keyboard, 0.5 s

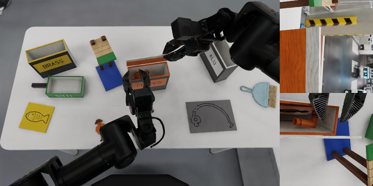R 97 631 394, -53 84 14, -15 -26 95, 4. L -16 688 353, -17 25 95, 98 0 17, 36. Camera 848, 1 93 37, 100 -1 0

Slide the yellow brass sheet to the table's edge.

R> x4 L> a2 r22 s10 z3
